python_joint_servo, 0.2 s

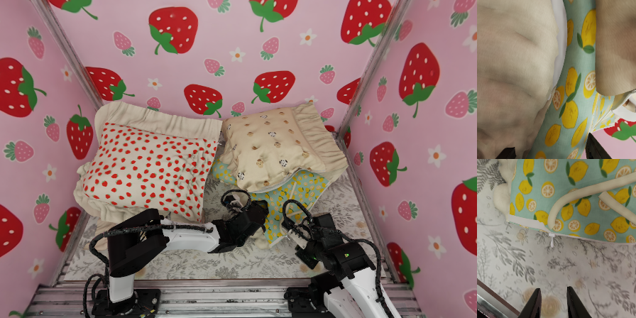R joints 18 31 30 -63 -1 -31, 141 -256 104, 42 16 -89, 70 -68 22, 26. L joints -67 113 63 16 -31 -98, 274 -131 103, 75 -47 -47, 29 -40 87, 56. Camera -123 -48 876, 63 0 -78, -1 -100 0
right.servo_j([0.320, 0.539, 0.530, -1.091, -0.015, -0.544])
right.gripper.move(0.026)
left.servo_j([-1.175, 1.969, 1.105, 0.282, -0.533, -1.707])
left.gripper.move(0.056)

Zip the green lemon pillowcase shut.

right.servo_j([0.445, 0.488, 0.498, -1.049, 0.113, -0.408])
right.gripper.move(0.027)
left.servo_j([-1.213, 1.939, 1.069, 0.292, -0.495, -1.835])
left.gripper.move(0.046)
